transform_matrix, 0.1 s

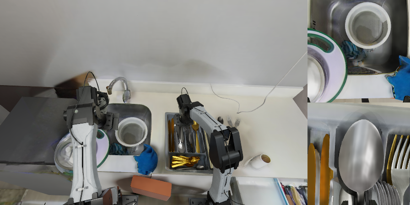R 421 -106 71, 25 1 -97, 8 -100 1, 22. L 274 277 293, 43 -1 -90, 0 -100 1, 92. Camera -69 72 877, 63 0 -78, 3 -100 3
right matrix: 0.966 0.079 0.248 0.421 0.078 -0.997 0.013 -0.106 0.248 0.006 -0.969 0.071; gripper: 0.022
left matrix: 0.903 -0.002 0.429 0.274 0.002 -1.000 -0.011 0.277 0.429 0.011 -0.903 0.293; gripper: 0.092

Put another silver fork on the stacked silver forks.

right matrix: 0.948 0.080 0.308 0.427 0.074 -0.997 0.032 -0.102 0.310 -0.007 -0.951 0.096
left matrix: 0.902 -0.003 0.431 0.274 0.002 -1.000 -0.010 0.277 0.431 0.010 -0.902 0.293
